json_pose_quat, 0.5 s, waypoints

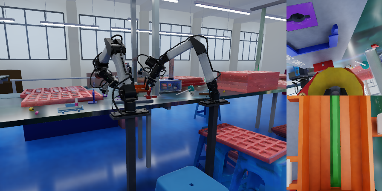R 323 57 105, 35 42 -84, 93 -27 25, 68. L 371 240 98, -2 -73 -68, 94 -25 24, 9. Camera -882 649 288, 89 -42 -18, -43 -90 0
{"right": {"position": [0.323, 0.057, 0.105], "rotation": [0.056, -0.747, -0.601, -0.279], "gripper": 0.068}, "left": {"position": [0.371, 0.240, 0.098], "rotation": [0.321, 0.754, 0.522, -0.238], "gripper": 0.009}}

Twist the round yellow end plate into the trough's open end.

{"right": {"position": [0.323, 0.059, 0.106], "rotation": [0.057, -0.747, -0.599, -0.282], "gripper": 0.028}, "left": {"position": [0.373, 0.245, 0.098], "rotation": [0.320, 0.757, 0.520, -0.233], "gripper": 0.000}}
